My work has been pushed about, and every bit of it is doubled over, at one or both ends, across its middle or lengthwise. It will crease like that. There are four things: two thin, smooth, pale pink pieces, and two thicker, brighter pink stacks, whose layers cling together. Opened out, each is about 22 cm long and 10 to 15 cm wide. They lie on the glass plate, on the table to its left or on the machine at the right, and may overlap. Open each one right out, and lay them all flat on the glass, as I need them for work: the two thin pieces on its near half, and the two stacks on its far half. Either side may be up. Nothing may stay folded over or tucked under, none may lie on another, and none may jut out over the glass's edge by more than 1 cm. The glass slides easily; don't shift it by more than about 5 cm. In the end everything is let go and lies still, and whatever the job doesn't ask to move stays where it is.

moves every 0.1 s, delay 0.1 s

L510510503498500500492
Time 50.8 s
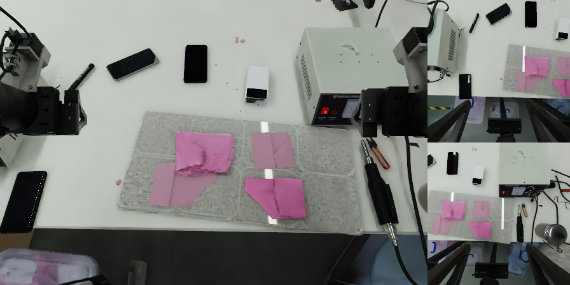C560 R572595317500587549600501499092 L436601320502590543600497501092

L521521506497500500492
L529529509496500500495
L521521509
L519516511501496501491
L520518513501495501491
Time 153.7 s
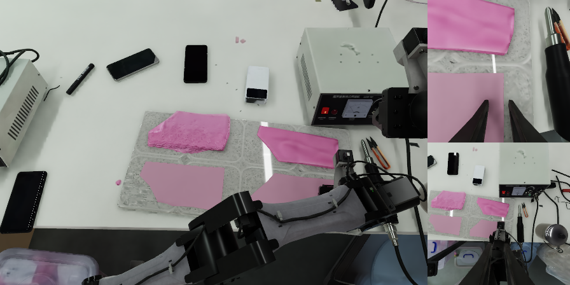C560 R572595317500587549600501499022 L578669309517588545598486488034

L504494502
L504494502
L504494501
L503495501
L502495501
L502496501
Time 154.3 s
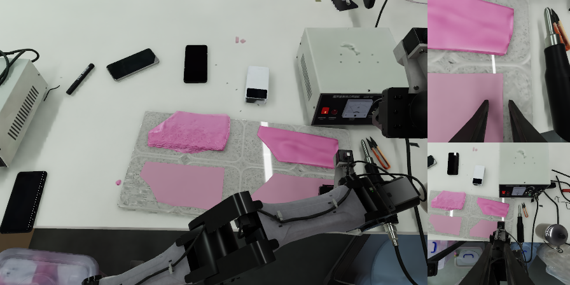C560 R572595317500587549600501499022 L579669309518587545598485488034

L501496500
L501496500
L501496500
L500496500
L501496500
L501497500
L500498500
hold
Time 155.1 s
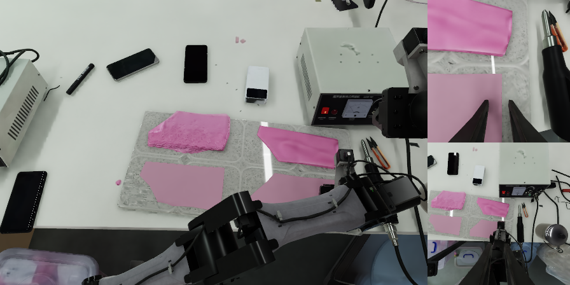C560 R572595317500587549600501499022 L579669309519587545598485488034

hold
L497479500
L494460500
L480457500
L468459500500500501500
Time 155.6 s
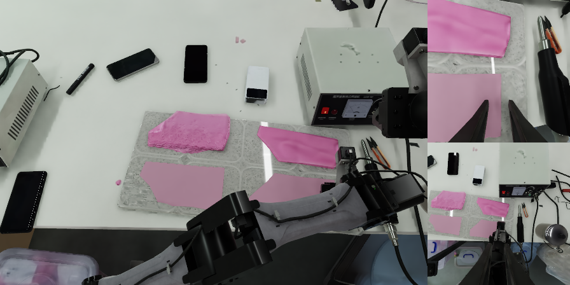C560 R572595317500587549600501499022 L579666309519587546598484488034

L456472500499499504500
L454485503498499504500
L456494505498500505500
L458498504498500504500
L462493503
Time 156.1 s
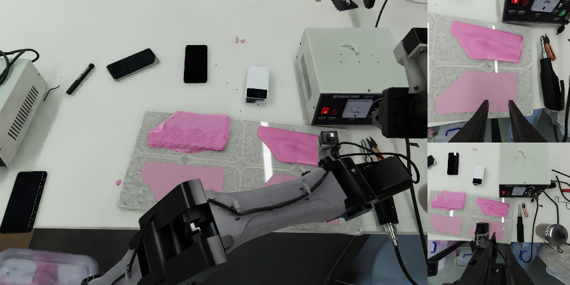C560 R572595317500587549600501499022 L562650309517587546599486491034

L463489503499501501500
L464487503
L464487504499501501500
L462490503
L462492503498501503500
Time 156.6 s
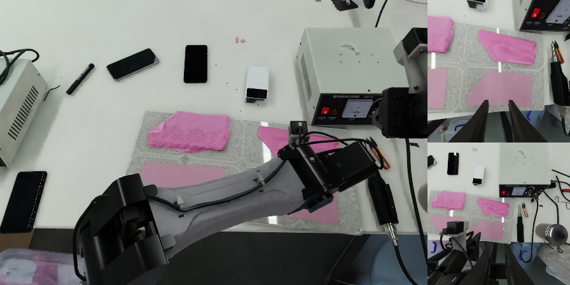C560 R572595317500587549600501499022 L547643311516587546599486493034

L461493502498502504500
L460492502498502504500
L459494500497502505500
L457494500497502505500
L456495498496502506500
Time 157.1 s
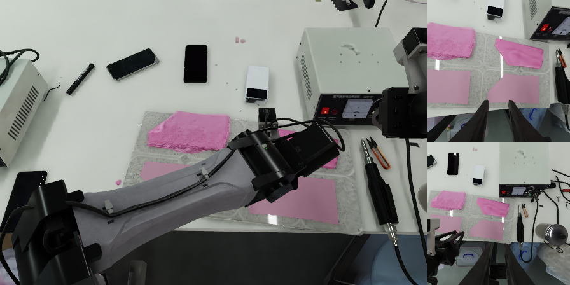C560 R572595317500587549600501499022 L530635314516586548599485494034

L454497497496502507500
L454497496495502507500
L454497496495502507500
L455498495494502507500
L455498495494502508500
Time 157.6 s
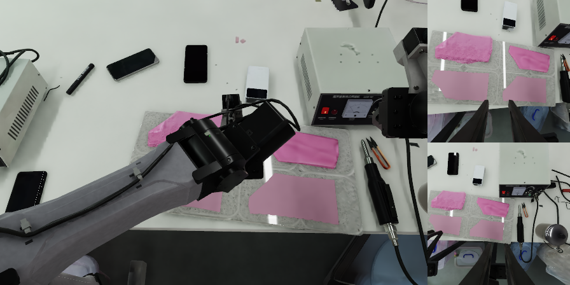C560 R572595317500587549600501499022 L515628315515586549599485496034

L454498494494503508500
L455499494494503508500
L455499494493503507500
L456498494493503507500
L458499494493504507500
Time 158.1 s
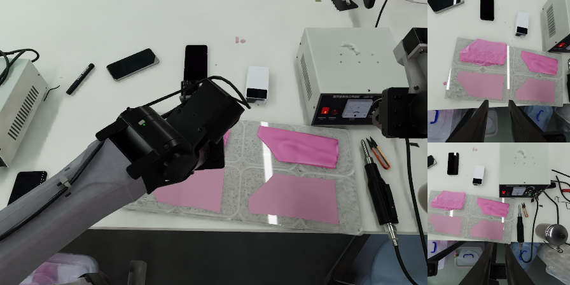C560 R572595317500587549600501499022 L496620318512586550599487499034

L458499493492504507500
L458499493492504506500
L460498493492504506500
L461495493493505505500
L463492494494505504500
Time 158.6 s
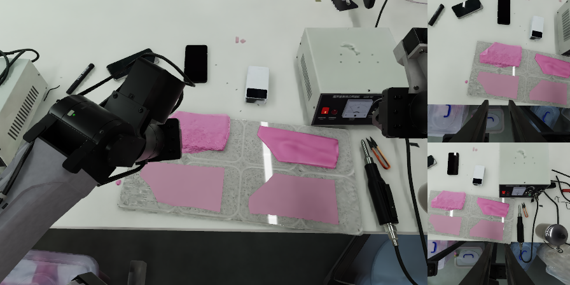C560 R572595317500587549600501499022 L478616319506587549600491503034

L464489496494505503500
L465485497495506502500
L466484498495506502500
L467486497495507501500
L468486497495507501500
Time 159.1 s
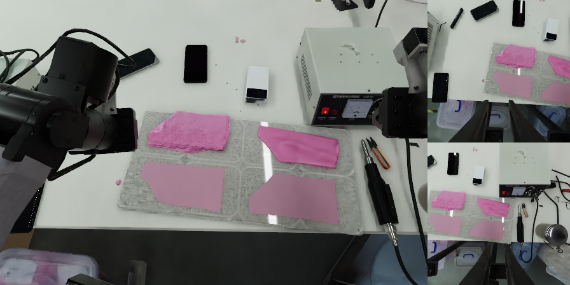C560 R572595317500587549600501499022 L460610320502588547600495506034

L468487497495507501500
L471488498495507500500
L483494499495508500500
L488498501494508499500
L491501503494508499500
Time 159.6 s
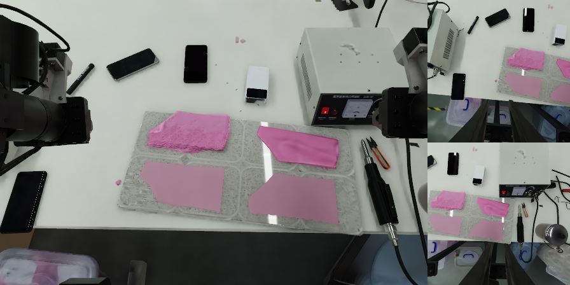C560 R572595317500587549600501499022 L445603319499587548600498506034

L488500504494506498500
L490500504495505498500
L493501504495505498500
L496502504495505497500
L496502505495504497500
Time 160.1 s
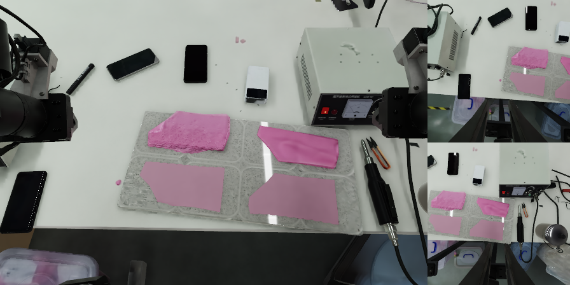C560 R572595317500587549600501499022 L439601319498588547600499505034

L496502505495504497500
L496502505496504497500
L497503505496504497500
L500504505496504497500
L503505505496504496500
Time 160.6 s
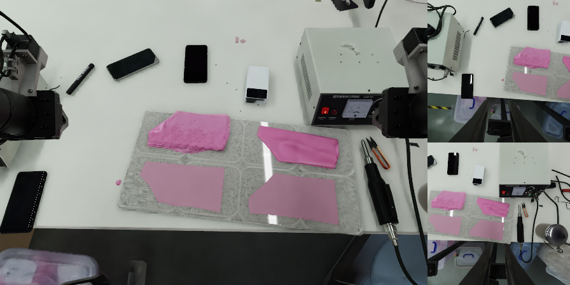C560 R572595317500587549600501499022 L436600319498588547600500504034

L503505505496503496500
L503505505496503496500
L503505506496503497500
L503505505497503497500
L503503502498502498500
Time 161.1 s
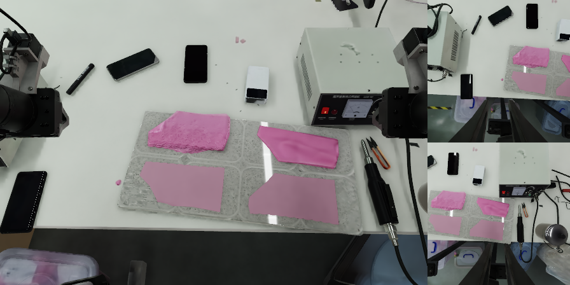C560 R572595317500587549600501499022 L436601320500590544600499502034

hold
hold
hold
hold
hold
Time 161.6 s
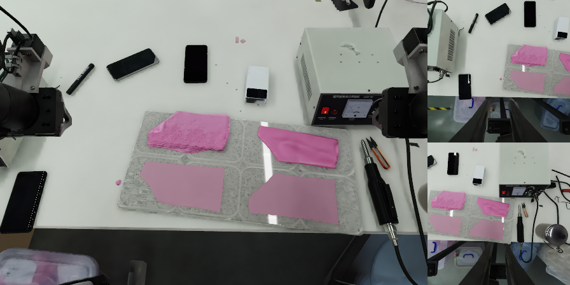C560 R572595317500587549600501499022 L437601320502590543600497501034

L510509507499500500500
L520518513497500500500
L529526519496499500500
L519524517497497501500
L515524520498494502500
L516523522500494503500
L523528526499495503500
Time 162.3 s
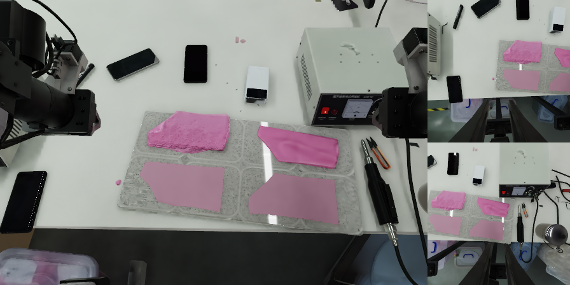C560 R572595317500587549600501499022 L448608323506592538600495496034

L517523522499495503500
L515523523500494503500
L517524523500493503500
L525528524499495503500
L518524520500495503500
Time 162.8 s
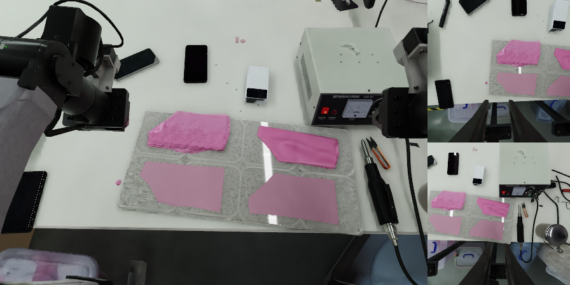C560 R572595317500587549600501499022 L458615330506594533600495495034

L517525521500494503500
L518525521500494503500
L525529524499495503500
L519523520500496503500
L519521522501495503500
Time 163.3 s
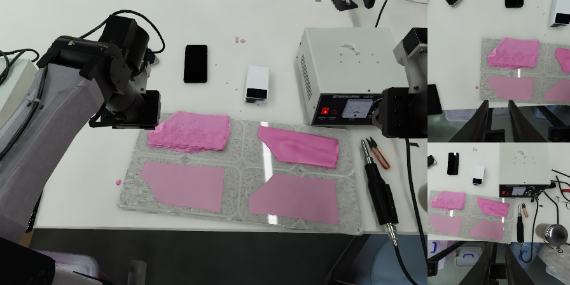C560 R572595317500587549600501499022 L468624335505596528600496495034

L521518524502495503500
L527522527502496503500
L521516523503496502500
L521515523503496502500
L522515525503496502500
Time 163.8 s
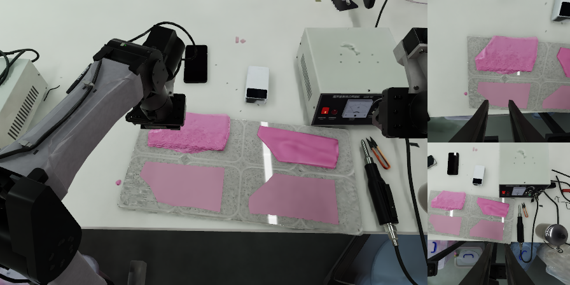C560 R572595317500587549600501499022 L479635340504597522600497495034

L529520529502497502500
L522518522502497503500
L522519521502496503500
L523517522502496503500
L529521526502497503500
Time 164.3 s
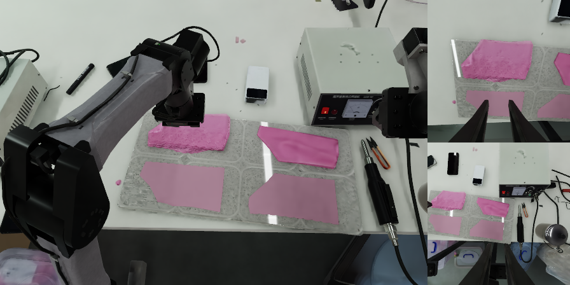C560 R572595317500587549600501499022 L489642346504598520600497495034

L522519520501497503500
L521521517500497503500
L523520519500497503500
L526522521500497503500
L520522513498497504500
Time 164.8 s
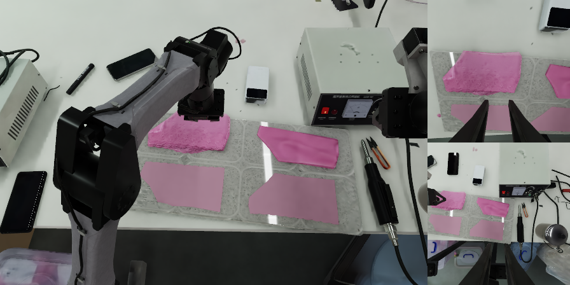C560 R572595317500587549600501499022 L498648354504598519600497495034

L516522507497497504500
L512518505497497504500
L511516505497497504500
L510516502497497505500
L507516499496498505500
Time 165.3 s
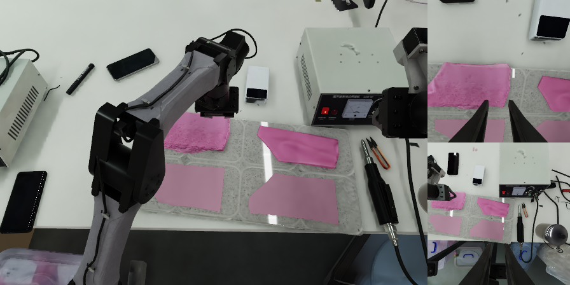C560 R572595317500587549600501499022 L508654361505598519600496495034

L505515497496498505500
L503514497497498505500
L503513497497497504500
L504513497497498504500
L505514498497498504500
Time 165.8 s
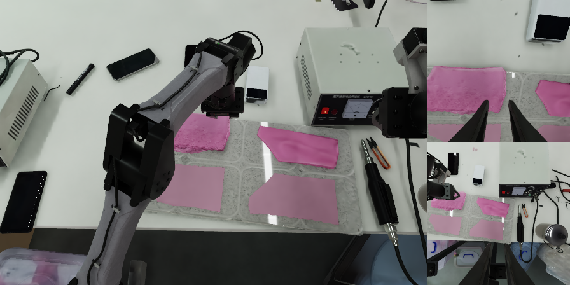C560 R572595317500587549600501499022 L511657362505598517600496495034

L503513496497498504500
L501512494497498505500
L499510493497498505500
L499508494498498504500
L498509494498498504500
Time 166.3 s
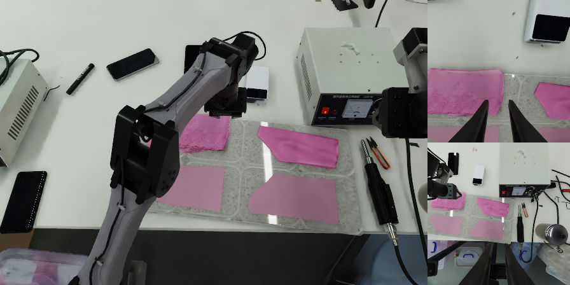C560 R572595317500587549600501499022 L513658363505599516600496495034

L498509494498498504500
L498509494498498504500
L497508496498498504500
L496507497498499503500
L496504499
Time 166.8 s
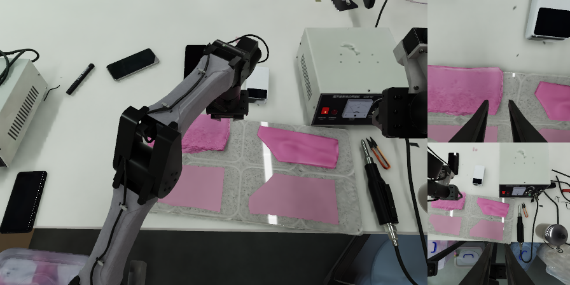C560 R572595317500587549600501499022 L513660361502599515600498496034

L497499501
L498497502
L499498501
L500497501
L500498501
L500498501
L500498501
L501498501
L501498501
L501498500
L501503500
L502509500501501500500
L502514499
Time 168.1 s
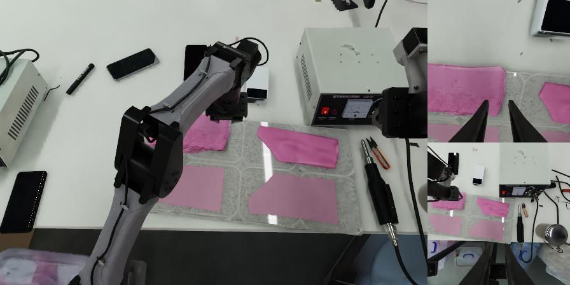C560 R572595317500587549600501499022 L512661361500599514600500497034

L502515500501502500500
L504509503503502498500
L506502506504502498500
L506502505504503498500
L507501506504503498500
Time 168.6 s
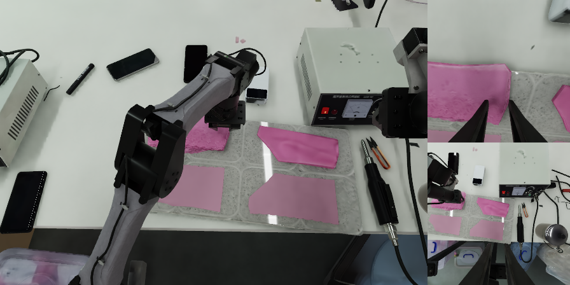C560 R572595317500587549600501499022 L511668359498599510600502496034

L506504505504503498500
L506505503504503498500
L505504502503503498500
L506499503503503498500
L506498503503503498500
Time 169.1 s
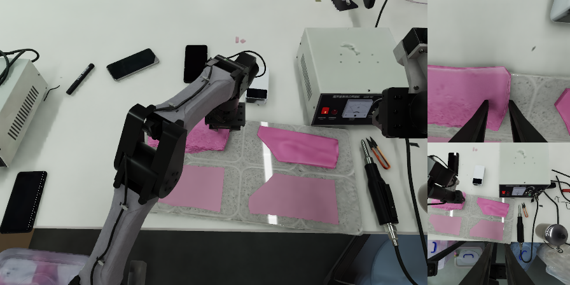C560 R572595317500587549600501499022 L511669359499599512600502496034

L506498503503503498500
L506498503503503498500
L506498503503503498500
L506498503503502498500
L506498503503502498500
L505498502
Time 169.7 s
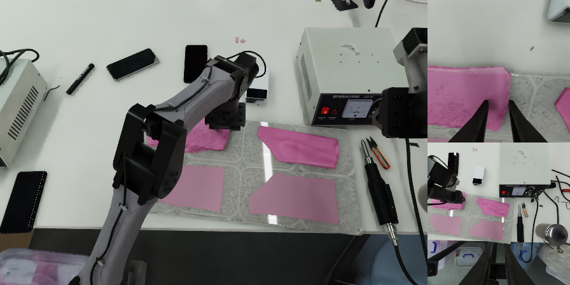C560 R572595317500587549600501499022 L512669360499599513600501494034

L503499501
L502499501
hold
hold
L500499499499500500467
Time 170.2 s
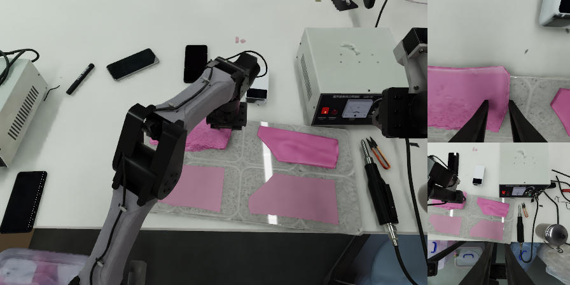C560 R572595317500587549600501499022 L513669360501599515600500493034

L499499499499500500467
L500499499499499500487
L499501498498499500492
L499501498498499500492
L499501498498499500492
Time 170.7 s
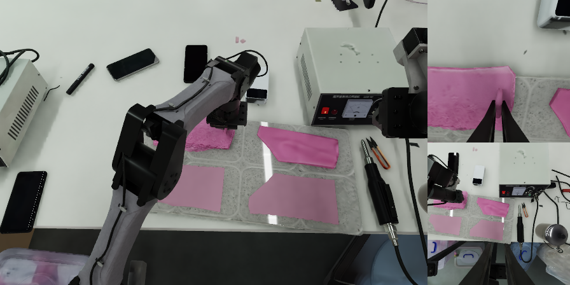C560 R572595317500587549600501499022 L513669361501599516600500493009

hold
hold
L499502499
L498503498
L498504498
L497505498
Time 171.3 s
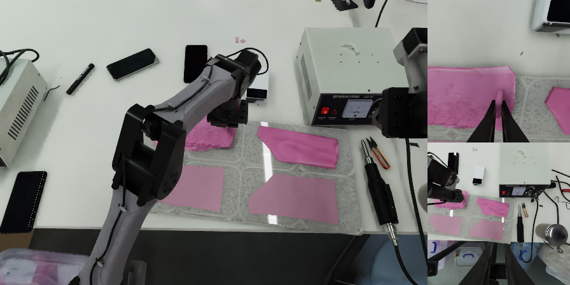C560 R572595317500587549600501499022 L514667361502599516600499493009

L498505498
L498504499
L499503499
hold
hold
